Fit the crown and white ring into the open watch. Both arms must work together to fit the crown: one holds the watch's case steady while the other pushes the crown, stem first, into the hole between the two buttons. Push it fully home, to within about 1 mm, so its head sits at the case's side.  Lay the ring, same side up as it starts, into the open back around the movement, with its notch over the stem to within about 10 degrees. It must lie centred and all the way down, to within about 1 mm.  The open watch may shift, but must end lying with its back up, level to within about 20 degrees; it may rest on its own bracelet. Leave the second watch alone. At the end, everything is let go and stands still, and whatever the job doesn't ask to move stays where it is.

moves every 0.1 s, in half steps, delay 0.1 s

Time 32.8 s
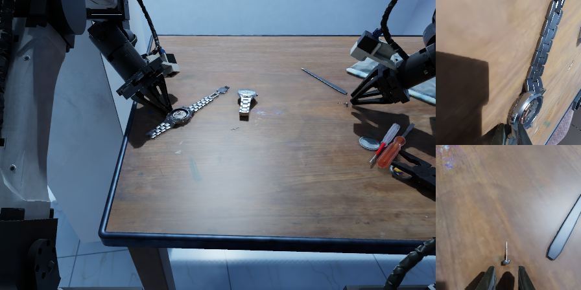C542 R576588387435572525537501593023 L476589377559575470570434473013

R496502502 L501492510510502504500
R496502502 L501490510510502504500
R496504502 L501490510510502504500
R498506503 L501492510510502504500
R496506502 L501492510510502504500
R496508502 L501492510510502504500
R496508502 L501490510510502504500
R495510504 L501492510510502504500
R493512503501502498500 L499492509508500502500
R493514500 L498492508
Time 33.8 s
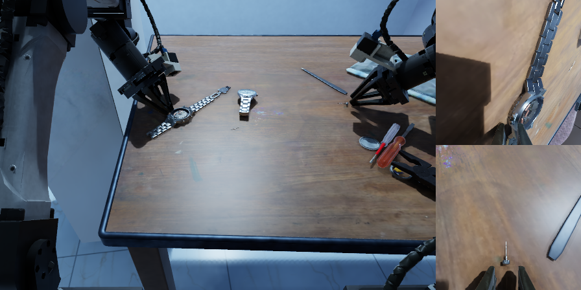C542 R576588387436572525537501593023 L476589377558576471571436471013

R491516499 L497492505
R491514499 L497492501
R491514499 L498492499
R489514498 L499492497
R490516496 L500494496
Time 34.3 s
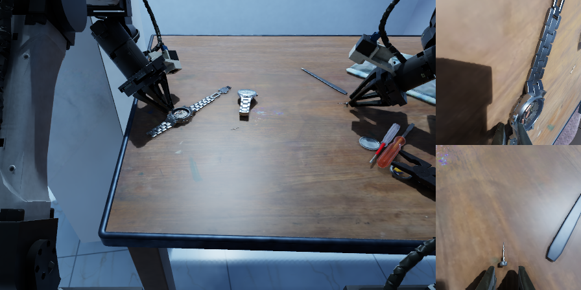C542 R576590388436572526537499593023 L476589378557578473571437469013

R490514496 L500496496
R492512498 L500498496
R493512496 L503498495
R493510496 L503498495
R493510496 L502500497
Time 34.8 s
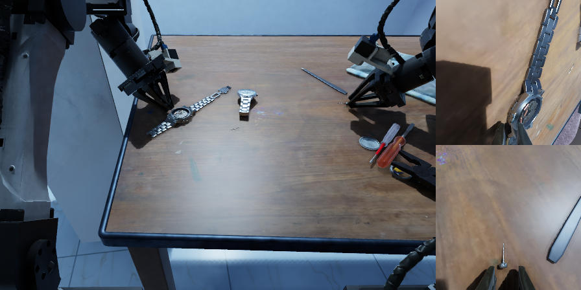C542 R575590388436572526537499593023 L476589378557578473571437469013

R495506497
R497506498
R500500500500500500500 L500500500
R500500500
hold
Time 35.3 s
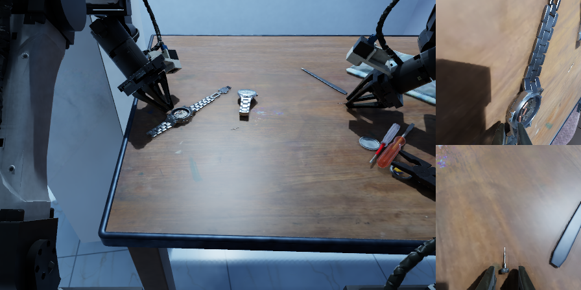C542 R574591388435571527538500593023 L476588378557577473571437470013

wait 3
R503500499 L502502501
R501498498 L504504500
L507504500
L509506501500502500500
R501498498500500500477 L509508501
R501498498500500500477 L509508501
R501498498500500500491 L507508500500502500493
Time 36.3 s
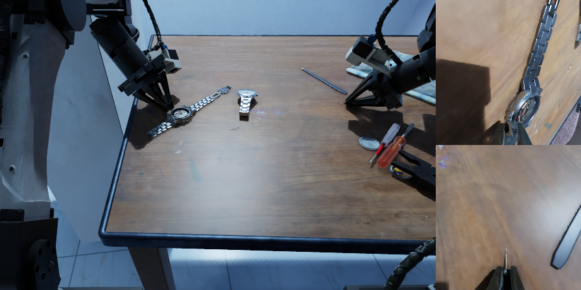C542 R574591388435571526538500593007 L476588378557577473571436470013

R503498499 L506508501500502500493
L506510501
L504510500
L503508502
L503508502
L503508502
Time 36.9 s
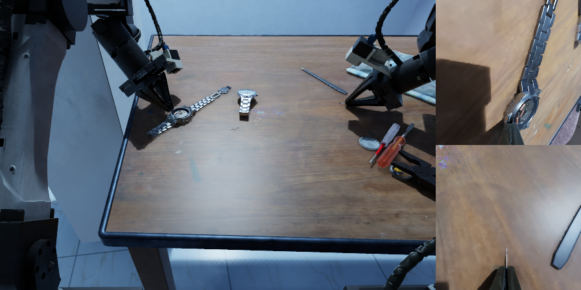C542 R574591388435571526538500593005 L477588377557577472571436469002

L502508501
L501508503
L499508502
L500508500
L500506500
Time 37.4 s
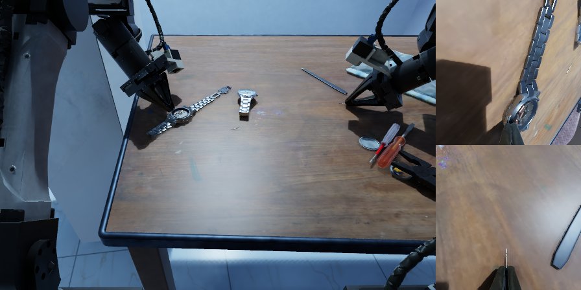C542 R574591388435571526538500593005 L477588378557577472571437469002

L500506500
L498506499
L498506499
L498506499
L498504499
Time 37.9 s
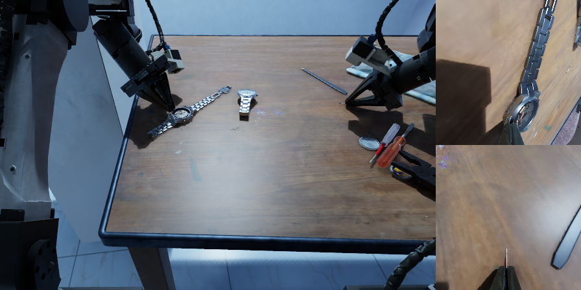C542 R574591388435571526538500593005 L478589378558577473570436469002

L497504498
L497504498
L498504499
L498504499
L497504498
L498504499
L498504499
L498504499
L498504499
L498504499
L498504499
L498504499
L498504499
L498504499
L498498499
L498494499
L496490500504498509511
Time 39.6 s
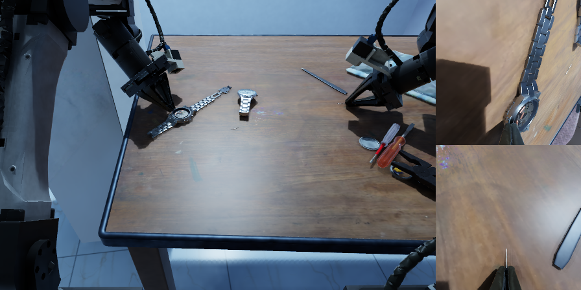C542 R574591387435571526538501593005 L478589378558577472570436469002

L496488500509494520511
L494484499512492526507
L495478501518492532500
L496482507517494527500
L496486510513496517500
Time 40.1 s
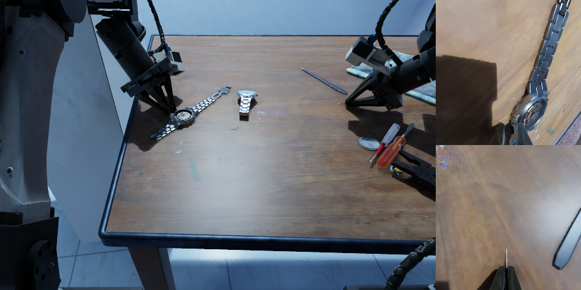C542 R574591387435571526538501593005 L478589376550583475577444470013

L499490509510496511500
L499492509510498506500
L500490507509498505500
L500490507509500505500
L501490505509500505500
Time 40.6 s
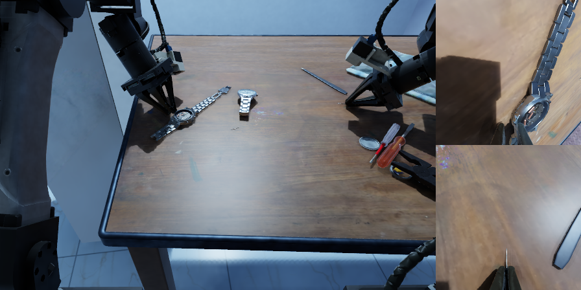C542 R574591387435571526538501593005 L478589376548585477580447471014

L501490505509500505500
L501490505509500505500
L501490505509502505500
L501490505510502504500
L501490505510502504500
L501484505510502504500
L501478505509502505500
L501472505509502505500
L500466507510502504500
L501468510510502504500
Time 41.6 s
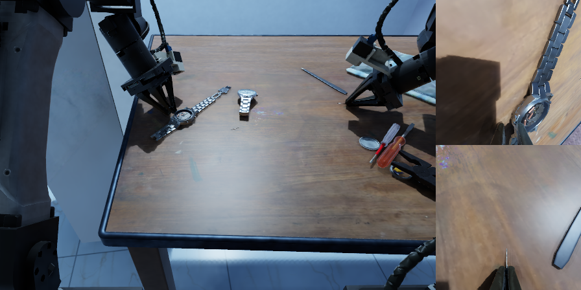C542 R574591387435571526538501593005 L478589376547585477580448471014

L502468508510502504500
L502468508510500504500
L499468509509500501500
L499468509509500501500
L500468507509500501500
L500470507509500501500
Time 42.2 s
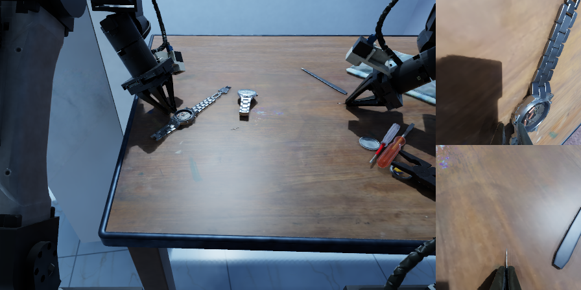C542 R574591387435571526538501593005 L477589376546586477581449470014

L500470507509500501500
L503472507508498498500
L504480505505498496500
L505492503
L505502499
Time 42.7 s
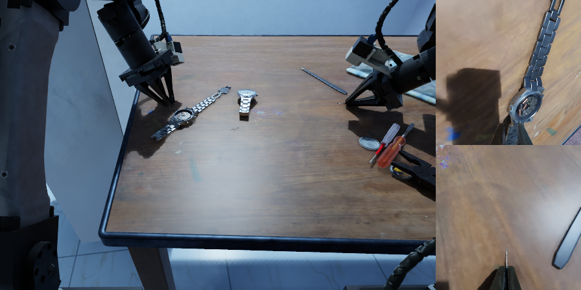C542 R574591387435571526538501593005 L477585377544588481582452468014

L504504498
L504504498
L504504498
L504504498
L501504498
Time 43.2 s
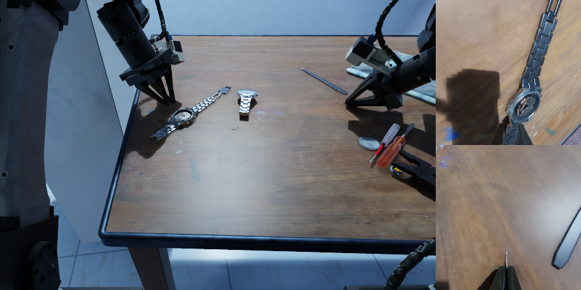C542 R574591388435571526538501593005 L477585378545587481581452468014

L501506498
L501506498
L501506498
L499506497
L498506499
L499506497
L499506497
L499506497
L498506499
L499506497
L498504499
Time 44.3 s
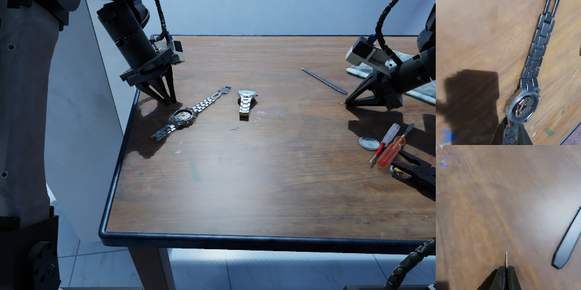C542 R574591388435571526538501593005 L478585377546587481581451468014

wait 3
L500502496500496500500
L501506494500492500500
L502510492500490500500
L504504498504488500500
L506494506507490500500
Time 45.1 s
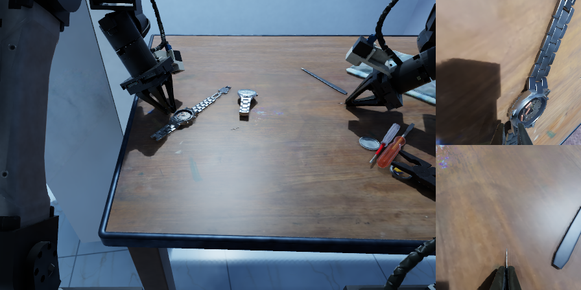C542 R574591388435571526538501593005 L478589375546586478582450473014

L505492510511494502500
L503494511511496502500
L503494511511498502500
L501494510511500502500
L501494510510500504500
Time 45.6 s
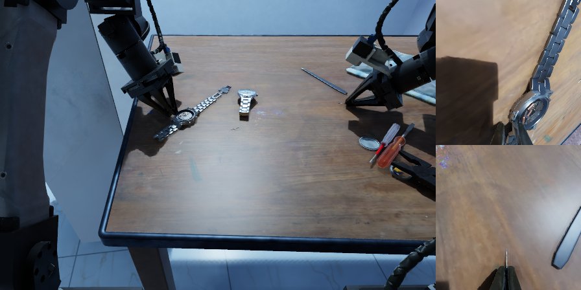C542 R574591388435571526538501593005 L478589374548586480583449477014

L501494510510500504500
L501494510510500504500
L499494509510502504500
L499494509508502502500
L499494506505502503500
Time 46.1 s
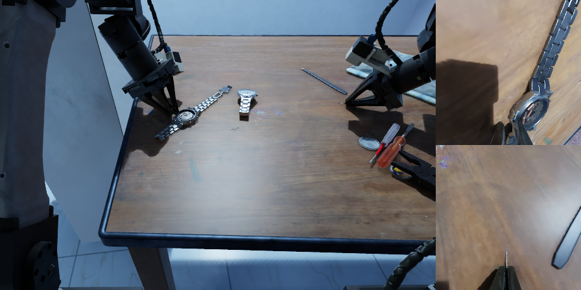C542 R574591388435571526538501593005 L479589375548586482583449476014

L496494502
L495494501
L496496500
L496496500
L498496499
